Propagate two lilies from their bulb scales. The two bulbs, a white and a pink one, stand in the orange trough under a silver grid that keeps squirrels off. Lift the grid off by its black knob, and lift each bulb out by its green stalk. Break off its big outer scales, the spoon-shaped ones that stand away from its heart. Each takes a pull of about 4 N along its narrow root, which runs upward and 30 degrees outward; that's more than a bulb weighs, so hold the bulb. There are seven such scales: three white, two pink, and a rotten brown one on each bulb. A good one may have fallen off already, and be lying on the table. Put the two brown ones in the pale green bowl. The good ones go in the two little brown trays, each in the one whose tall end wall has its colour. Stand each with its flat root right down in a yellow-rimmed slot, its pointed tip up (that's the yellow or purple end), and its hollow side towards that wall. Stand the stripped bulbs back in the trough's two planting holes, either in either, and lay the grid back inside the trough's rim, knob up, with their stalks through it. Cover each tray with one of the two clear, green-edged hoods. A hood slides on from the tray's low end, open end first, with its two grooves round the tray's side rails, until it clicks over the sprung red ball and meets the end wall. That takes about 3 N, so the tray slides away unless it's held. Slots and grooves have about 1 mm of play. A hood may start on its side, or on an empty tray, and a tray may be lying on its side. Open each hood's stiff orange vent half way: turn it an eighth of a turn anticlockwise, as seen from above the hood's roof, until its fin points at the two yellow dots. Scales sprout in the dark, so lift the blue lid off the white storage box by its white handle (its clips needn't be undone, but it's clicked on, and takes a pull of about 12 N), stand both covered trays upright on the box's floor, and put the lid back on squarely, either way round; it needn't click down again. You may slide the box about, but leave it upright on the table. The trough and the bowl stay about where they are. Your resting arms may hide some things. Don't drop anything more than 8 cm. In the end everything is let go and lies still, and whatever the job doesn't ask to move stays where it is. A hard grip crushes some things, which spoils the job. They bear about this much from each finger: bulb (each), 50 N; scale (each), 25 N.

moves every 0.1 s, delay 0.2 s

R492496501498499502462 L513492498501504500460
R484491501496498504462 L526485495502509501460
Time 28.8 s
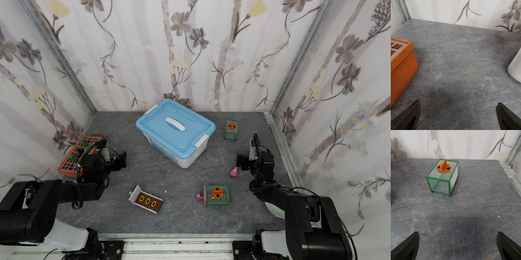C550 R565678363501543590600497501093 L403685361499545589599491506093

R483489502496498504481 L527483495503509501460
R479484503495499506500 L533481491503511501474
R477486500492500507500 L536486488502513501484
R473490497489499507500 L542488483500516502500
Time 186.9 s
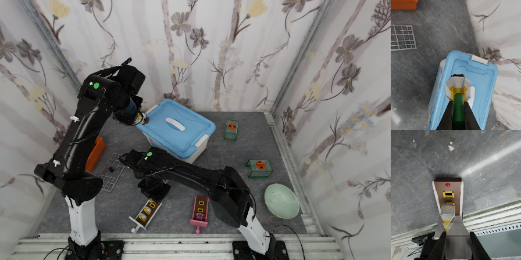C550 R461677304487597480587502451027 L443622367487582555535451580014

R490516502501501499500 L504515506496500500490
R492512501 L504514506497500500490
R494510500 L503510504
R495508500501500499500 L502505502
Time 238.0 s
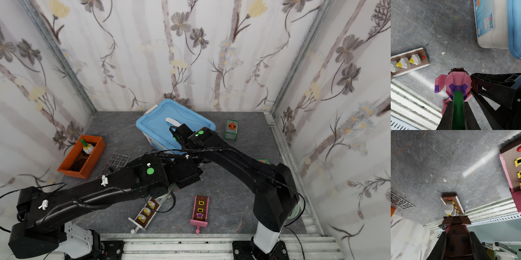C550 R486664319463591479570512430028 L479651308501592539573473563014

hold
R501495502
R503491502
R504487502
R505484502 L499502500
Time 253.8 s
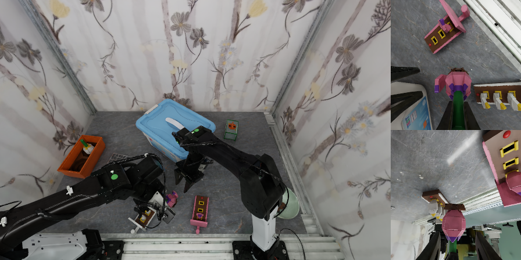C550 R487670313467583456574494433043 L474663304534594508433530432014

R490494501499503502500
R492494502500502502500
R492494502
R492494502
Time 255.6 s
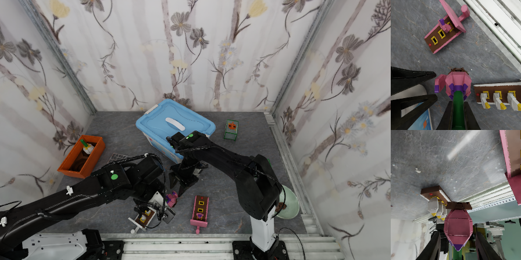C550 R482673310464581454573493432043 L474663304534594508433530432014

R500499498
R502501496500500501500
R503504495499500500500
R503505495499500499500
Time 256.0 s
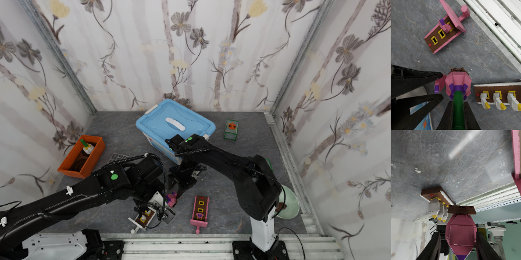C550 R480675309462581455573495432043 L474663304534594508433530432014

R503505495
R503505495499500499495
R504504496498500498495
R505504496
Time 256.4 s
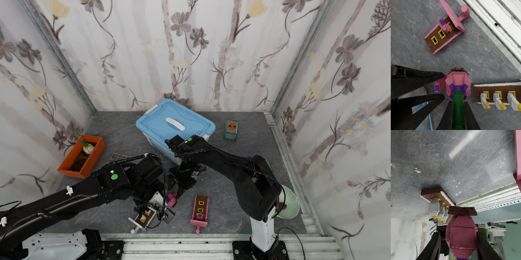C550 R480675309462581455573496432041 L474663304534594508433530432014

R505504496
R505504496
R505504496
R504503496499500499495
R503502497499500499495
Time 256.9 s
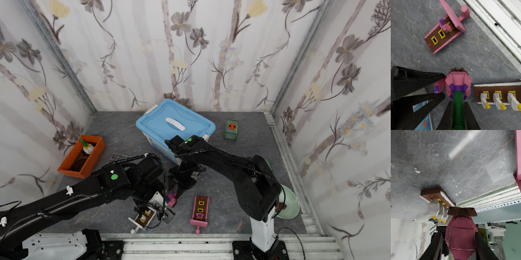C550 R480676309463581454573495432038 L474663304534594508433530432014

R502500499500500500495
hold
hold
hold
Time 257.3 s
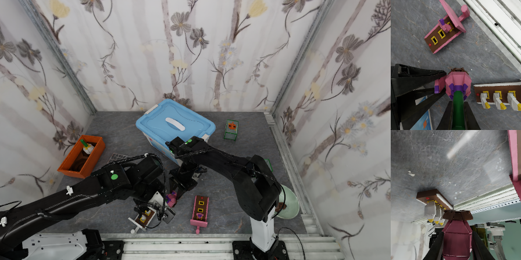C550 R481677308464580453573493432032 L474663304534594508433530432014

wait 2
R500499501500500500495
R500499501500500500495
R500499501500500500494
hold
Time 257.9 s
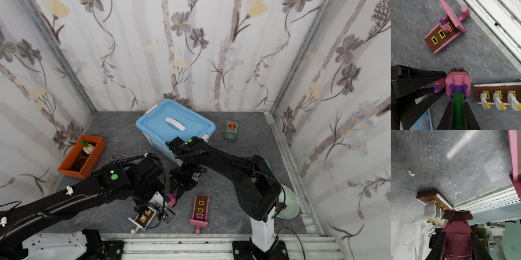C550 R481677308464580453573493432029 L474663304534594508433530432014

hold
hold
R499499500500500500507
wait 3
R501494502
R502489504
R503485505
R502482504
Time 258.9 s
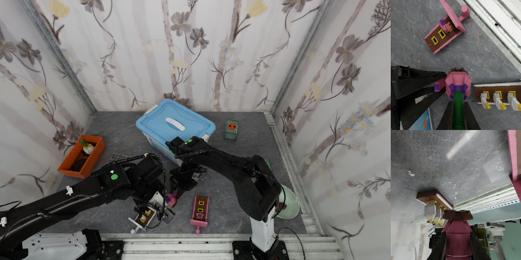C550 R481676308464581453573493432027 L474663304535593508434530432014

R501481504 L498504499
R500479504499499504500 L497506497498500504490
R497482502499499505500 L495507497497500504490
R495484501499499505500 L494508496497500505490
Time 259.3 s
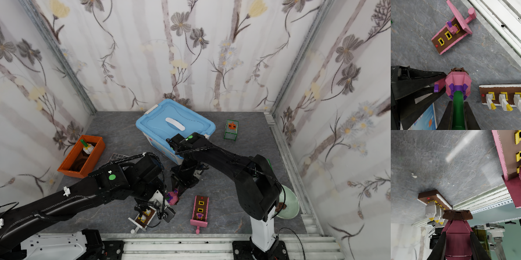C550 R483674310467583454572491432027 L476661305538592511435535433014

R494486500499500506500 L493510495497500505490
R494489500500500505500 L494508496497500504490
R498495500 L502497501
R499496500 L509489506504500494490
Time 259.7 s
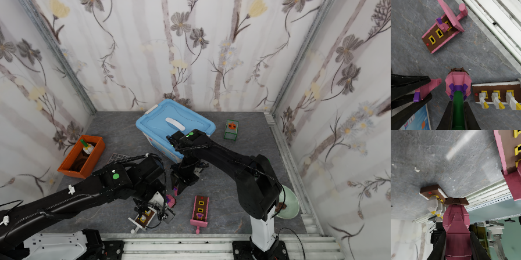C550 R482670310465581453573492432027 L472666303529596504432524431014

R499497501 L510488506505500494490
R499497501 L510488506504500494490
R500497501 L508489506504500495490
R500497501 L507490505503500496490
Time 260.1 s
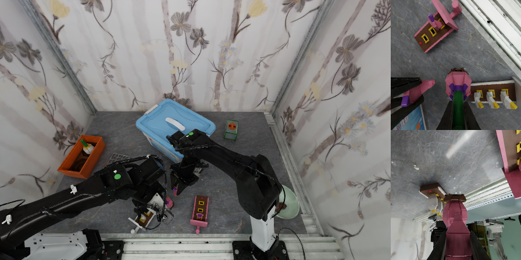C550 R482670310464581453573492432027 L472666303530595505432525431014

R500498501 L505493503502500497490
L503496502
hold
R500502501
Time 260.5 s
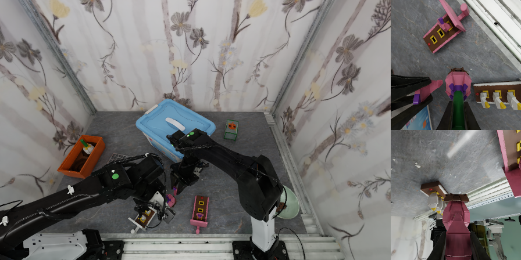C550 R482669310464581454573494432027 L474663304534594508433530432014

R500502500
hold
R500502500
R501502499
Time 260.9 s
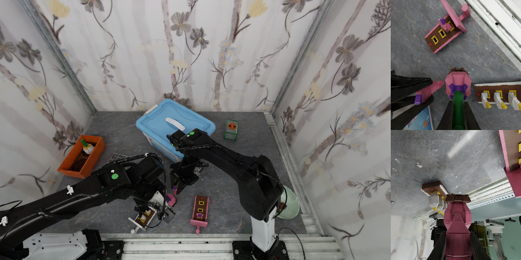C550 R482669310463581454573494432027 L474663305534594508433530432014

R501502499
R501502499
hold
hold
R508496495502497500500 L491498512500495501490
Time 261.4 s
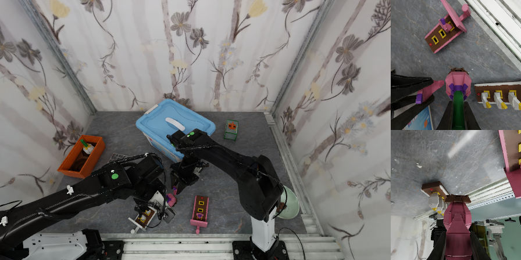C550 R482669310463581454573494432027 L474663305534594508433530432014

R516491491504495499500 L483495524500490501490
R518489490505494500500 L480495527500488501490
R524485488508493499500 L476495527499488502490
R530486485509491498500 L473496525498488503490
R535487482510490497500 L470495527498488503490
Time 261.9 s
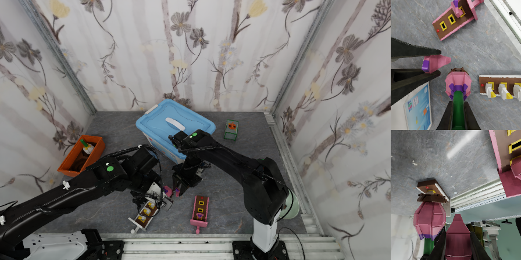C550 R485667308464582455575497434027 L469661312534593513442531425014

R528490487508492497500 L477499520498491503490
R528494488508491497500 L476501517497492503490
R528498488509490496500 L472501516496491504490
R533501485509488495500 L466499521496488503490
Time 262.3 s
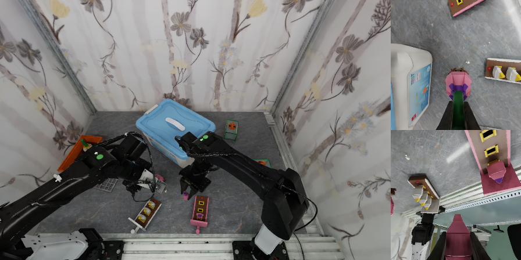C550 R494662303467585460580504441027 L460658321531593518454532417014

R526499489508490496500 L473499516497491503490
R522503492509490496500 L473500513496491502490
R520509494509489496500 L470500512496491502490
R521513494510488495500 L463499515495488502490
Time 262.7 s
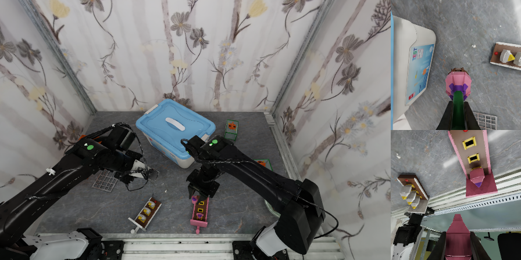C550 R502661299472589464586507449027 L450655329527594522466531411014

R515509498509490497500 L472500511496491502490
R509512502510489497500 L473500508495492502490
R504517504511487497500 L470500506495491501490
R503524504512486497500 L461499508495488501490
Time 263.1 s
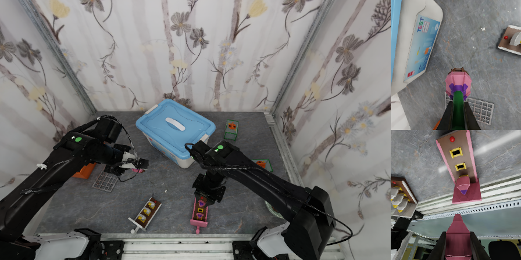C550 R508664297477592468590507457027 L439653334523594525478530407014

R502519506511489498500 L469500505496491501490
R499518509511489499500 L472501502495492501490
R497518511512489499500 L470500501495491500490
R496523510512488498500 L462499502495488500490
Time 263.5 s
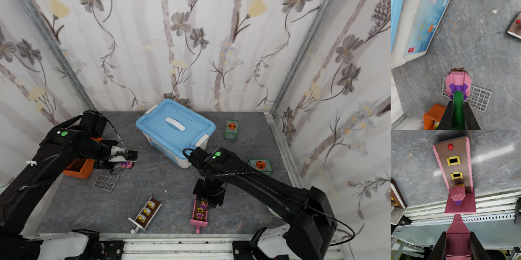C550 R509670296483595472594507468027 L427651338518595527491529405014

R497519509510490498500 L469500501495491500490
R497518510508492498500 L471501498495492500490
R496519510506493497500 L469501497494491499490
R497523508505493495500 L462500497495488499490
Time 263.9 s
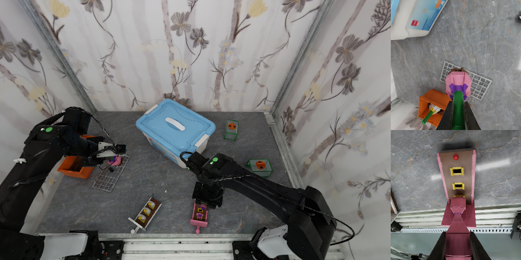C550 R509675298486597479597509477027 L415649339513595529505528404014

R497521506503494495500 L470501497495491499490
R498519505501495494500 L473502498495492499490
R498517505500497494500 L470503499495492498490
R498518504499498493500 L462503501495489498490
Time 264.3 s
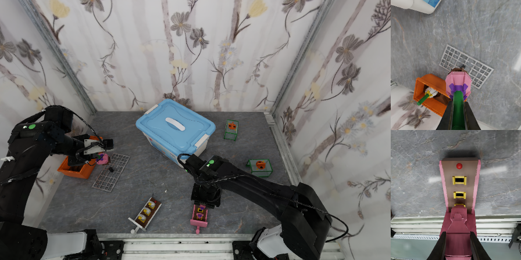C550 R509680299489598481598508482027 L403647339509595529518527406014

R498514504499498495500 L470504500496492498490
R498513504499498495500 L474507503496493498490
R497512505499498495500 L473509506496493497490
R497514505498499494500 L465510509496491497490
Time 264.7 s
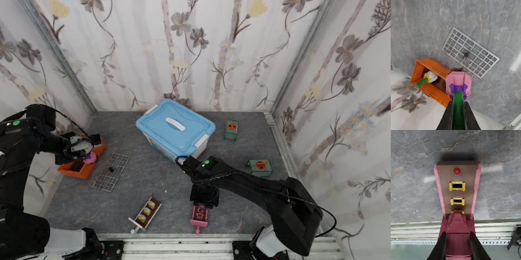C550 R509684299493597478599503483027 L391646340505596529531526408014

R496512506499499495500 L471509507496493497490
R496506506500499497500 L473511508497494498490
R496502506 L472512509498495498490
R496501506 L465514511498493498490
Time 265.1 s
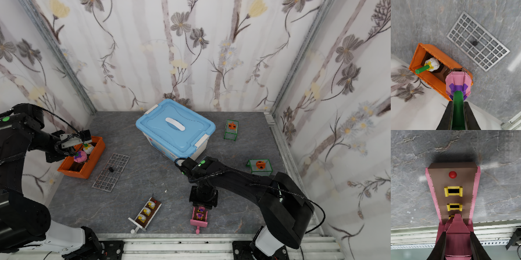C550 R509687299498597475599498484027 L379647342502596527541524412014

R496501506 L470513510498494498490
R496501506 L474520511496496497490
R498502504 L476526511495497496490
R500502502 L477529510494497495490
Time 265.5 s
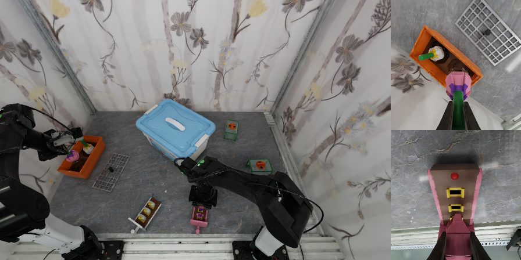C550 R508687299497597475599498484027 L369650344501597526549522415014

L483536508492498494490
L491535506492499493490
L498533506492501494490
L500529505493501494490
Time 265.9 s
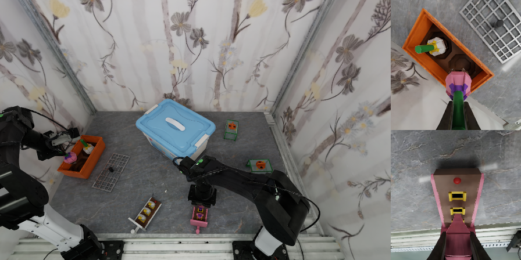C550 R508688300499597476599497484027 L361658347503598520553516417014

L501521503495501495490
L501518502495501495490
L502517501496501496490
L502518501495501495490
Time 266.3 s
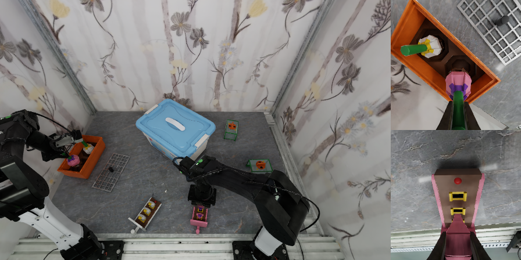C550 R508688300499597476599497485027 L360665349507599515554509416014

L504519499495501495490
L504519499494501495490
L504518498495501495490
L504518498495501495490
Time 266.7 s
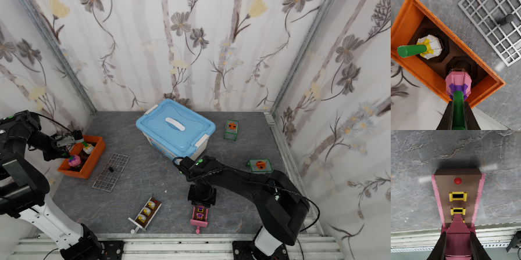C550 R508688300499597476599497485027 L359668350508599513554507416014

L504515498496501495490
L504512498496501496490
L505510498496501496490
L505509497497501496490
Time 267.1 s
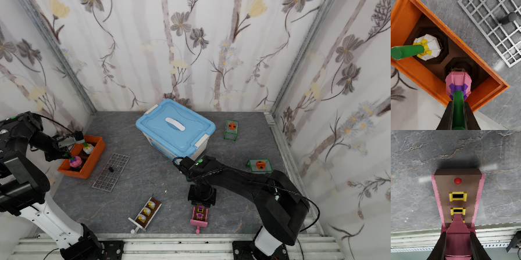C550 R508688300499597476599497485027 L359670350509599512554505416014

L505509496496501496490
L506510495496501496490
L506509496496501496490
L505506496497501497490
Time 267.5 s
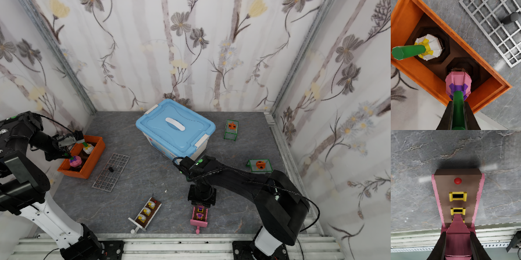C550 R508688300499597476599497485027 L358671351509599512554505416014

L505503497498501498490
L503501498
L502500498
L502500499
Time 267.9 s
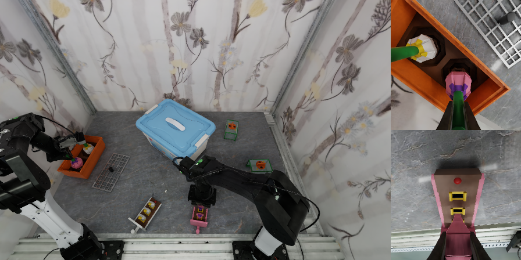C550 R508688300499597476599497485027 L359673350511599509554502416014

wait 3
R500503499500500499500 L502503500500501499490
R501505499499500498500 L502506501499501499490
R501507500498500497500 L501509502498501498490
R501508501498500497500 L501512502497500498490
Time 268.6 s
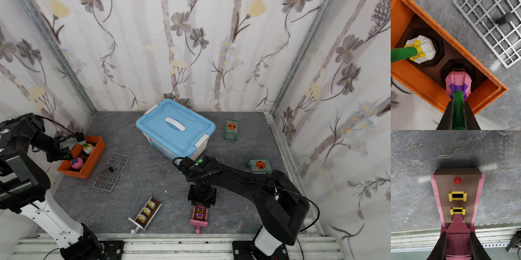C550 R508688300499597476599497485027 L360673350512599509553501415014

R500507501498500497500 L500513502497500498490
R500506501 L499511503
R500504501 L498507503
R500504500499500499500 L498506503499500499490
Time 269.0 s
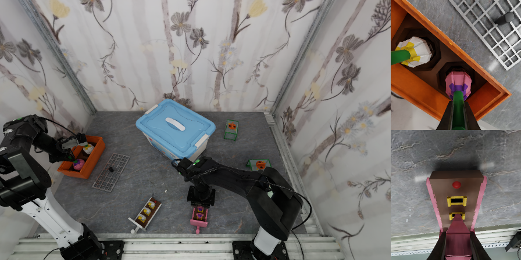C550 R508690300502596473599493485027 L360676350514599506553497415014

R500504499 L498505503
R499504497500499499500 L498504503
R499504496500498499500 L498504502
R498504494500497499500 L498504502
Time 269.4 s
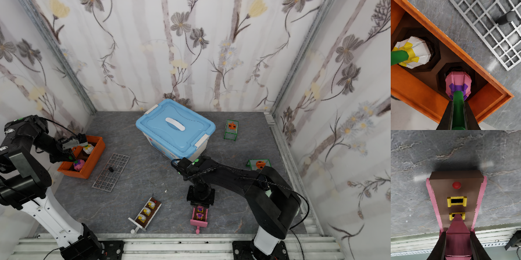C550 R508690300503596472599492485027 L360677350515599505552497415014

R499504495 L498504502
R499503494500498500500 L499504502
R499504495 L499504502
R500505496 L499504502
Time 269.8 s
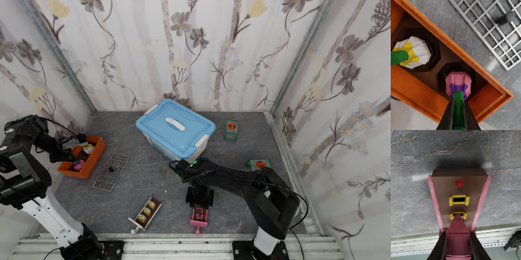C550 R507691299505596473599492488027 L360677350515599505552496415014

R501506499496500499500 L499504502
R502507501493501499500 L499504502
R503507504490502499500 L499504501
R502505504488502501500 L499504501
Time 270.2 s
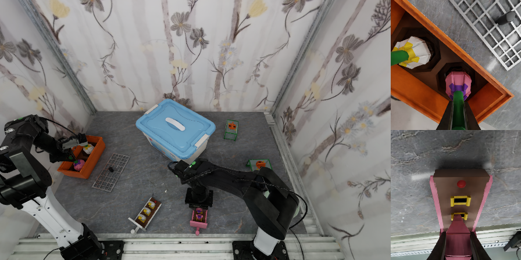C550 R507691298506596472599491490027 L360677350515599505552496415014

R502502503491502501500 L500504500
R501502501495501501500 L500504500
R501502501 L500504500
R501502501 L500504500
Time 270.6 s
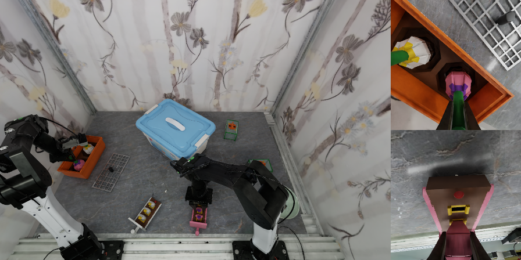C550 R507693299506592462599489489027 L360677350515599505552496415014

R502502501 L500504500
R502502501 L500504500
R501502501 L500504500
R501502501 L500504500
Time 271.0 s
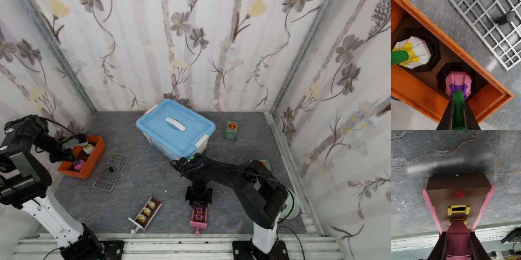C550 R507693299506592462599490489027 L360677350515599505552496415014

R501502501 L500503500
R501502500 L500504500
R501502500 L500504500
R501502500 L500504500
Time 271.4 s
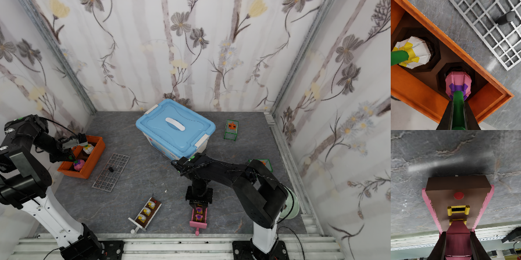C550 R507693299505592461599490489027 L360677350515599505552496415014

L500504500
R501502500 L500504500
L500504500
L500503500
L500503500
R501502500500500500514 L498503501
R501502500500500500514 L497503502500499500490
R499489501502500502509 L497503502
R498474502503499504500 L498503502
R498464504503499503500 L498503502501499501521
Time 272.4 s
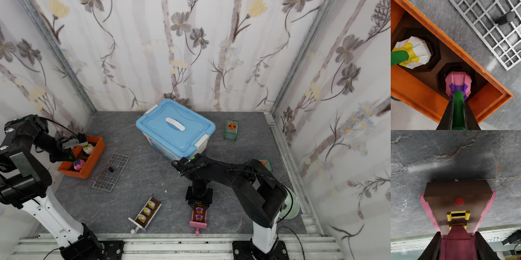C550 R507694299505592461599490489040 L360677350515599504552495415014

R498455506502500503500 L498503502501499501521
R499454507 L497495500500499501516
R503459503500500500500 L499480496
R505472497498499498500 L499468496
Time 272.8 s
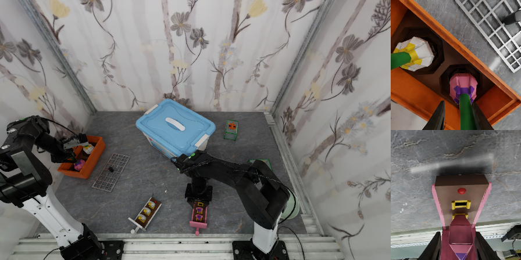C550 R506687302503593463599492488041 L359680352516599505552496415033

R505482495497499498500 L499463495
R504487495497499499500 L503456491501498502500
R503488496 L508450488502497502500
R501489497 L510448486502496503500
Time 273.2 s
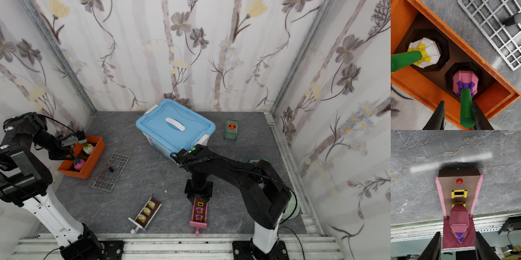C550 R507684302505592462599490488041 L358675353514599507552498415034

R500489497 L522458483502491503500
R500489498 L533470480501485503500
R500489498 L536481480500484503500
R500491498 L535491483501482504500
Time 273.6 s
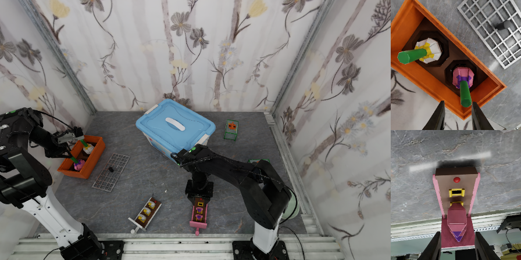C550 R507683302505592461599490489041 L362668350514599507558497418034

R500493498 L530499485502479505500
R500495499 L527501484502478505500
R499496500 L526501489503476506500
R498497500 L525503495505474507500
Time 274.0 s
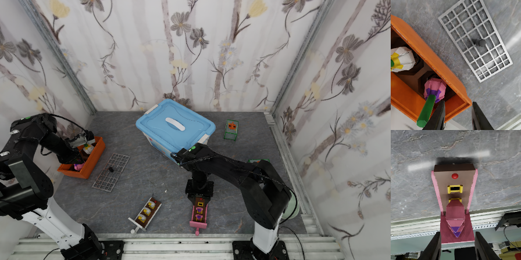C550 R508682301506592461599489489041 L375672344516599504567493426034

R499498500 L518500498505478507500
R499498500 L516502504505476506500
R499498500 L513501510506475506500
L511500509506477506500
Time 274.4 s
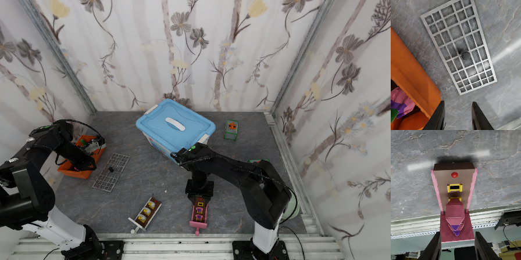C550 R508681301506592461599489489041 L386679341513599504581492442034

L510497510506480506500
L506494510507482506500
L504493510507483505500
L503492508506486505500
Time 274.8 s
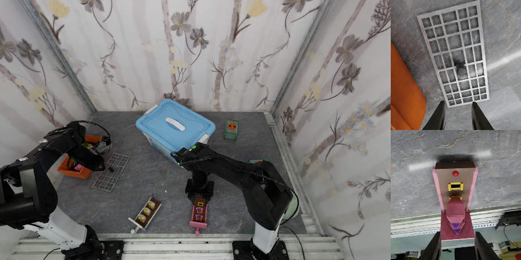C550 R507681301505592461599490489041 L391684342512599506589492456034

L501490507506488505500
L499488505505491505500
L499489504504492505500
L499490503504492505500
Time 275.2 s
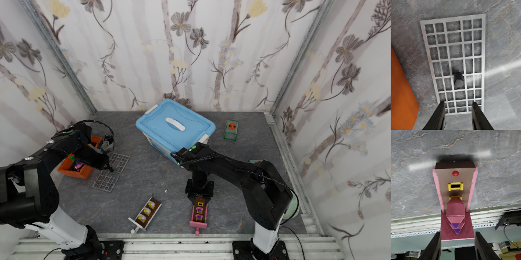C550 R507681301505592461599490489041 L395686344510599509594494467034

L501491503504492504500
L502493503504492504500
L500491502504493504500
L497490502504495505500
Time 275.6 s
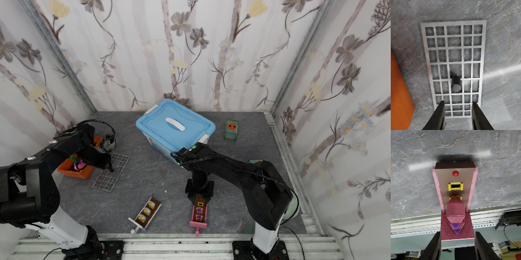C550 R507681301505592461599490489041 L396687345509599510596494472034

L495488501504496505500
L494488501504497505500
L495488500503498505500
L495487500503498505500
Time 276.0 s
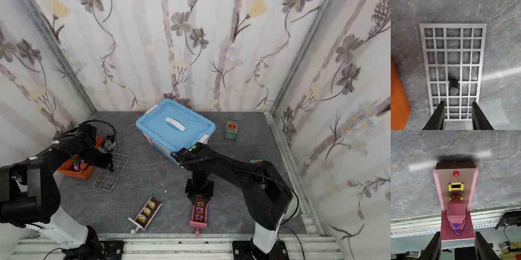C550 R507681302505592461599490489041 L397687345509599511597494475034

L496487500503499504500
L497489500503499503500
L498493499
L499498499
